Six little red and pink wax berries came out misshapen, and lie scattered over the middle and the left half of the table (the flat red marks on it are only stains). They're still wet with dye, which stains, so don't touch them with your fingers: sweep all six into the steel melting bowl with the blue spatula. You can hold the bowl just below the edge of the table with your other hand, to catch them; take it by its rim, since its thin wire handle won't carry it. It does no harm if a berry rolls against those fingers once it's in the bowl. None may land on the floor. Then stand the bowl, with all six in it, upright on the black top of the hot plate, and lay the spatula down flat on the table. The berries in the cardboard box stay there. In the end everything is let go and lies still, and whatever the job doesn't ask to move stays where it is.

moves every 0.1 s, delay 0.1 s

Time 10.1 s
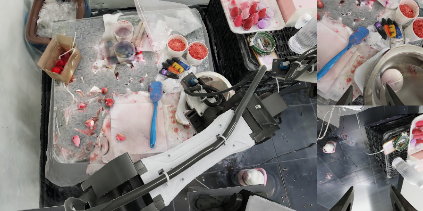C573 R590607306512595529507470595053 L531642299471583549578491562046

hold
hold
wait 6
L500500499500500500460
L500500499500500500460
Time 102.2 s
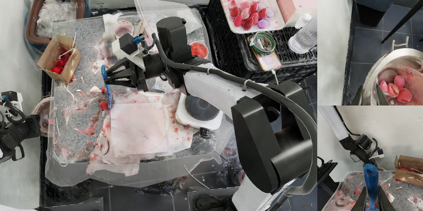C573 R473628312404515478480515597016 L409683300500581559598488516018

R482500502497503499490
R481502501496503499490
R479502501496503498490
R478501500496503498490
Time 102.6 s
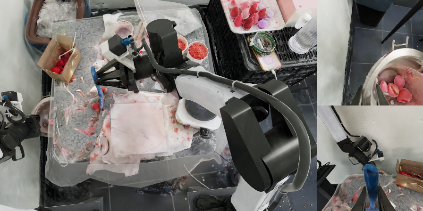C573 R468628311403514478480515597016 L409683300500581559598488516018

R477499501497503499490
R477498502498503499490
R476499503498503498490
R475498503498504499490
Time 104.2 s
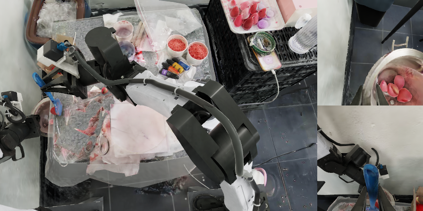C573 R435628306404515477480517596016 L409683300500581559598488516018

R477497504499503500490
R477498504499503500490
R484500505499504499490
R492500505498504499490
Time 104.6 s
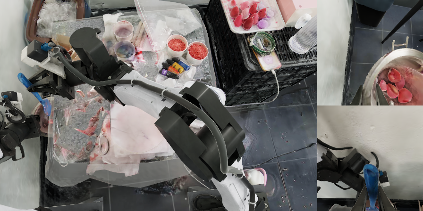C573 R428628305404515477479517596015 L409683300500581559598488516018

R501486506499504499490
R507472507499503499490
R515458508500503501490
R522440509503503504490
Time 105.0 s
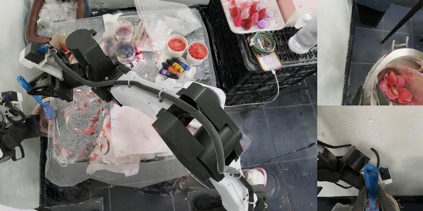C573 R429630304405519476481523595015 L409683300500581559598488516018

R525435508504503505490
R536447512504503506490
R544466512503502506490
R549484512501502504490
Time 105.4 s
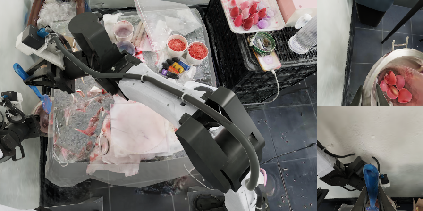C573 R435616306404516479482520596015 L409683300500581559598488516018

R550491511500501504490
R550488508501501504490
R550485507501500505490
R550483506502500505490
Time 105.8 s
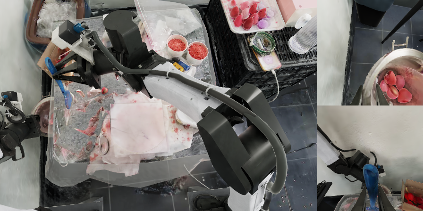C573 R451618311403513481484522596015 L409683300500581559598488516018

R551484506502500505490
R550487505502500505490
R550487505502500505490
R550489504502500505490
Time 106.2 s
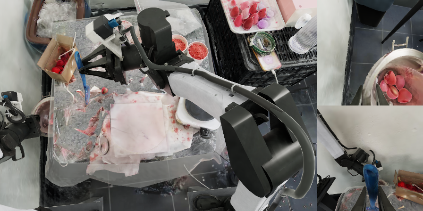C573 R464617314402510482485522596015 L409683300500581559598488516018

R550489503502500505490
R546497505502499504490 L499500506
R541504507501499503490 L499500512500501499490
R534508506 L498500516
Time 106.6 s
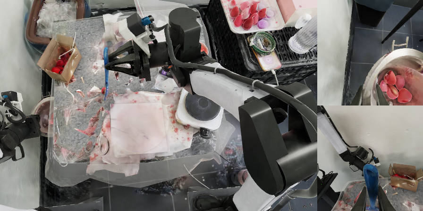C573 R478618317402506483485521597015 L409683300500581559598488516018

R522513509 L497500520500502499490
R512518510 L499503520
R506519512 L502506518498502498490
R505512514 L504507515498502498490
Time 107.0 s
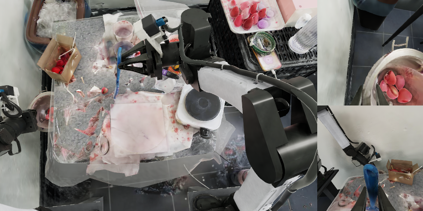C573 R483624320402505481483522596015 L406682305500580560598489515018

R506502513503501501490 L503507512498501498490
R505500511503501501490 L503507512498501498490
R503501510503501501490 L503507512498501498490
R502504510 L503507513498501498490
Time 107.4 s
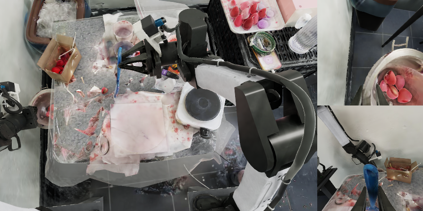C573 R483625322402505481483521596015 L406682307500580560598489514018

R501505510 L503507514498501498490
R500504510 L503507514498501498490
R499503509 L503507513498501498490
R500501507 L503507510
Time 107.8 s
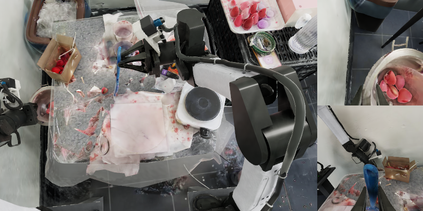C573 R482627324402505481482520596015 L406682310501580560599489513018

R502499506 L503507507
R503498506 L504507505
R503497505 L504507505
R502498505 L504507506
R502498505 L504507505
R503498505 L504507505
R503498505 L504507506
R503498505 L504507506
R503498505 L504507506
R503498505 L504507506
R502498504 L504507506
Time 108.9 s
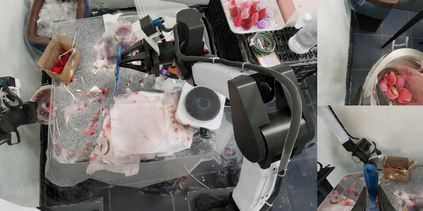C573 R482628324402505481482519597015 L406682311502580560599489512018

R501498504 L503506504
R501499503 L501503502
R501499503
R502500503
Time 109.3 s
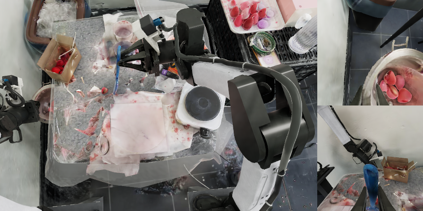C573 R482627324402504481482518597015 L407683312503581559598487512018

R502500503
R502500503
R502500503
R501500503
R501500503
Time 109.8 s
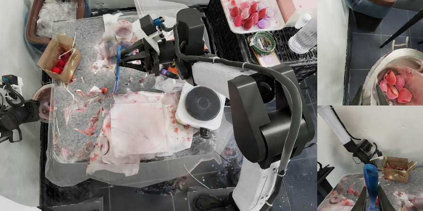C573 R482627325402504481482519597015 L407683312503581558598487513018

R501500503
R501500502
R502500502
R501500502
R495502503
R488504504500499499490
R484505503500498498490
R481505500501497498490
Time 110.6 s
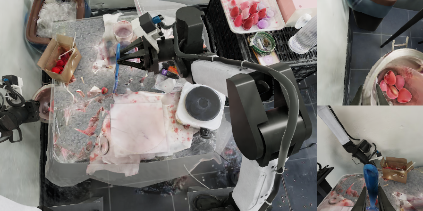C573 R481628326402505481483520596015 L407683312503581558598488513018

R478502496504496499490
R478502495504496500490
R479502495504497499490
R479502495502497499490
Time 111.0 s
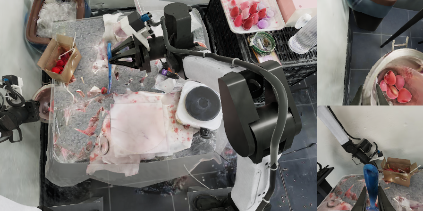C573 R475629326403506477479521595015 L407683312503581558598488513018

R476500495503498499490
R473501494503498498490
R471501493502499498490
R471501494503499498490
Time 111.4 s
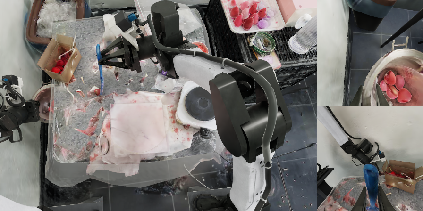C573 R468628325404508475477521595015 L407683312503581558598488513018

R471502494502500498490
R471502495502500497490
R471502495501500497490
R471501495501501497490
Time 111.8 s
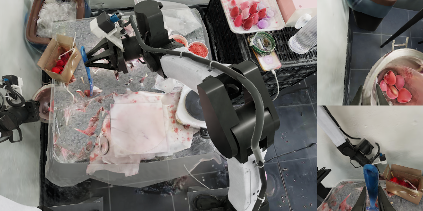C573 R460628323404510473476520595015 L407683312503581558598488513018

R471501495502501497490
R471502494501501497490
R471502495
R471503494500500497490
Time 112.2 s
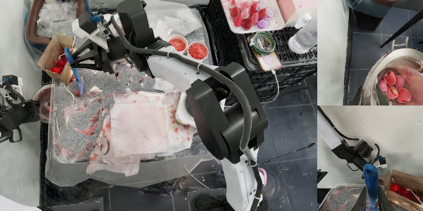C573 R451627322404513473476518595015 L407683312503581558598488513018

R472503495
R473502494
R473502494
R473502494
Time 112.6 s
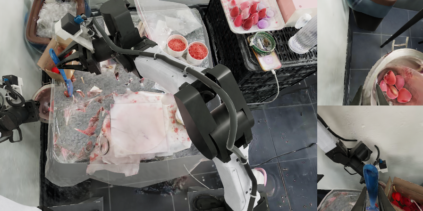C573 R442628321405514473476518595015 L407683312503581558598488513018

R473502494
R474502494
R474501494
R474501494
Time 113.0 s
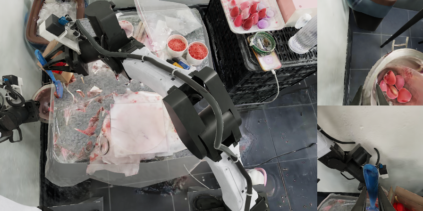C573 R435627320405514473475518595015 L407683312503581558598488513018

R474502494
R474503493
R481503494
R489503496
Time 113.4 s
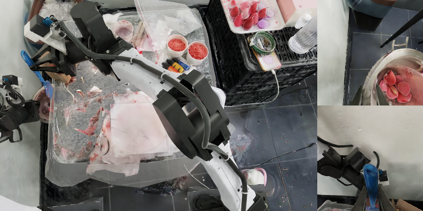C573 R427627319405515473475518595015 L407683312503581558598488513018

R498488498499503499490
R504474499500505499490
R512457497502506497490
R520437495505506497490
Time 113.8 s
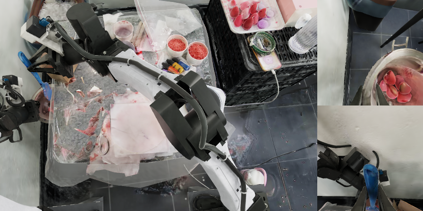C573 R427628319405517474478522595015 L407683312503581558598488513018

R526435492513500495490
R530446490519495493490
R531465494525491492490
R531477496529489493490
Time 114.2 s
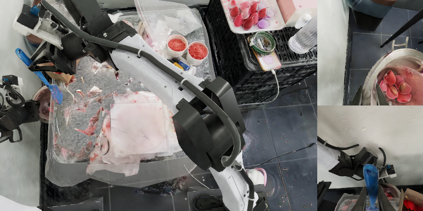C573 R437618314411535471481528594015 L407683312503581558598488513018

R530483495531487493490
R529491495531486493490
R529501496530485491490
R531510497528485489490
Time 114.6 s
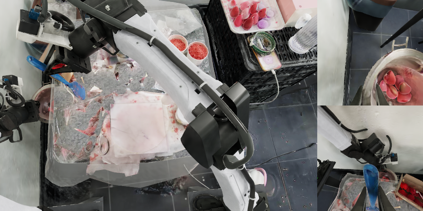C573 R447614309421553469471513595015 L407683312503581558598488513018

R530516499525486488490
R529519500522488489490
R525516500518490490490
R524513498514491491490
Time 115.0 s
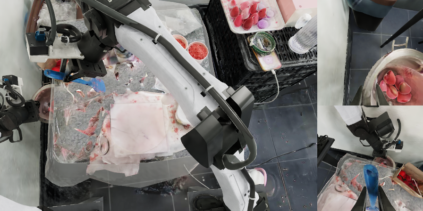C573 R455620308433568471460500592015 L407683312503581558598488513018

R522506497512493493490
R520502496510494495490
R518496495508495496490
R517490495508496498490
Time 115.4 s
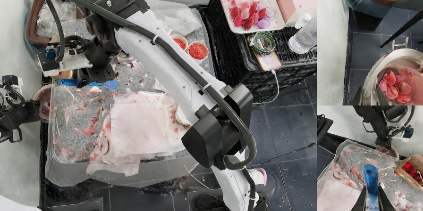C573 R460626307441576472454498589015 L407683312503581558598488513018

R516489495507496498490
R515489494507496498490
R515490495506497498490
R513490495505497498490
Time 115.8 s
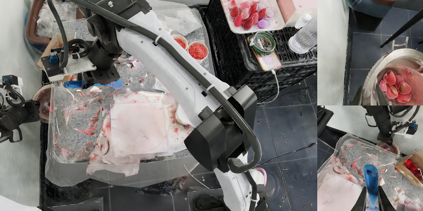C573 R462627307444579474452495587015 L407683312503581558598488513018

R511488495504498500490
R509487496504498501490
R508487495503499501490
R507486496503499501490
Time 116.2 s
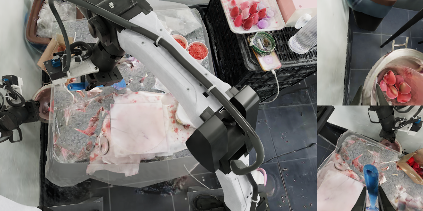C573 R464627307446580474451495587015 L407683312503581558598488513018

R506486496503499502490
R506485496503499502490
R506486496502499502490
R506485496502499502490
R506485496503499502490
R506485496503499502490
R506485496502499502490
R506486496502499502490
R505486496502499502490
R506486496502499502490
R506486496502499502490
R505486496502499502490
R505486496502499502490
R506486496502499502490
R506486496502499502490
R506486496502499502490
R505486496502499502490
R506486496502499502490
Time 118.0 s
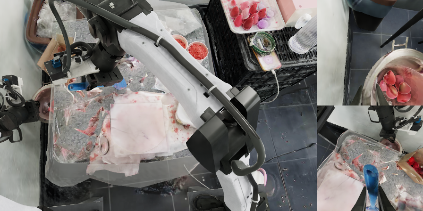C573 R464627307446580474451495587015 L407683312503581558598488513017

R505487497
R505490497
R504491497
R504491497
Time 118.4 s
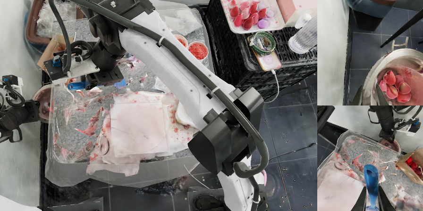C573 R464626307446580475451494587015 L407683312503581558598488513017

R504500493505496496490
R504508489509494491490
R505518485514491486490
R505524480516489482490
R506526480517488481490
